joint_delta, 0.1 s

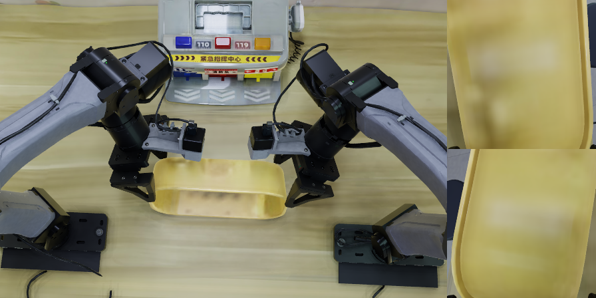R joints 35 79 55 -72 -39 -60, 93 -107 126, -45 47 -76, 89 17 -43, 89. L joints -42 82 61 -78 34 54, 91 111 132, -46 -32 -83, -89 12 45, 90. Camera -87 -10 1053, 24 1 -97, 4 -100 0

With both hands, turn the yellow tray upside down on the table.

R500500500500500501497 L500501500500500500496
